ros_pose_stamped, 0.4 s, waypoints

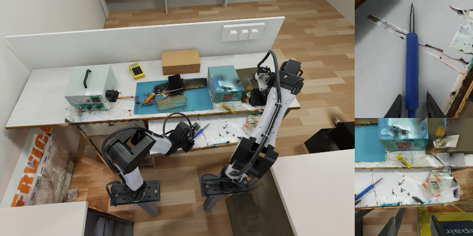R 266 -341 291, 49 -1 -87, -2 -100 -1, 41. L 246 -73 19, 42 -51 -75, -81 -59 -4, 29. Camera -192 17 910, 55 -3 -84, -9 -100 -2
right_pose: {position: {x: 0.2661, y: -0.3407, z: 0.2912}, orientation: {x: 0.967, y: -0.012, z: 0.253, w: 0.000}}
right_gripper: {position: 0.0411}
left_pose: {position: {x: 0.2456, y: -0.0726, z: 0.0187}, orientation: {x: 0.831, y: -0.429, z: 0.324, w: 0.142}}
left_gripper: {position: 0.0288}

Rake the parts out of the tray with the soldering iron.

right_gripper: {position: 0.0420}
left_pose: {position: {x: 0.2503, y: -0.0774, z: 0.0128}, orientation: {x: 0.829, y: -0.429, z: 0.327, w: 0.150}}
left_gripper: {position: 0.0290}
